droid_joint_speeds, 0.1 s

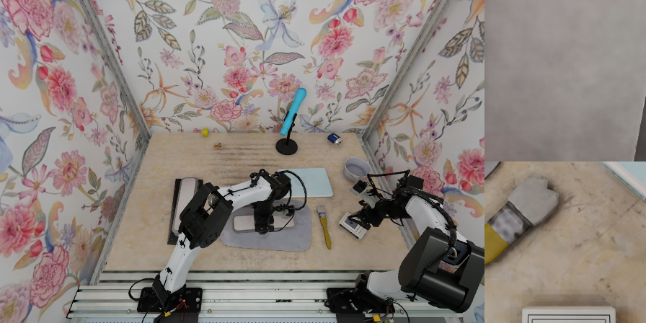R joints -28 80 51 -51 -33 -70, 270 -344 103, 39 41 -82, 71 -71 -1, 82. L joints -49 125 96 -64 0 37, 264 2 27, -4 5 -100, -100 -7 3, 91. Camera -124 67 863, 64 1 -77, 0 -100 -1

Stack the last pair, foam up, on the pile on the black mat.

[0.00, 0.00, 0.00, 0.00, 0.00, 0.00, 0.09, 0.01, -0.02, -0.03, 0.02, 0.02, 0.01, 0.00]
